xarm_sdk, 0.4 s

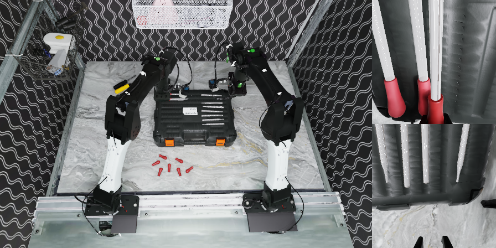R 432 -188 151, 11 2 -99, 99 -1 11, 17. L 445 116 102, 12 0 -99, -99 3 -12, 10. Camera -148 40 944, 48 -2 -88, -2 -100 2
right.set_servo_cartesian([432.0, -187.5, 150.5, 173.7, -1.0, 89.3])
right.set_gripper_position(155)
left.set_servo_cartesian([445.0, 115.5, 101.9, -173.4, 0.5, -91.9])
left.set_gripper_position(96)

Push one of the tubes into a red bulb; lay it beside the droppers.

right.set_servo_cartesian([432.0, -187.6, 150.3, 173.7, -1.0, 89.3])
right.set_gripper_position(152)
left.set_servo_cartesian([435.6, 115.9, 108.6, -174.3, 0.9, -91.6])
left.set_gripper_position(0)
